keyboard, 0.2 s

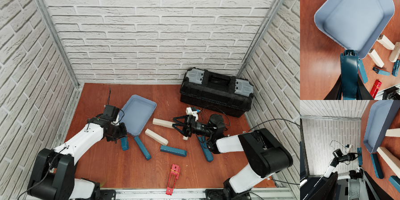R 132 692 435, -96 2 30, 3 100 2, 57. L -132 778 417, 29 90 32, 91 -36 18, 25. Camera 877, 1 77 64, 100 -1 0

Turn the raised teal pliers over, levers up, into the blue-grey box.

R> a5 f3 w2 k1 x1 L> d33 r18 w10 i3 q1 l12 x25
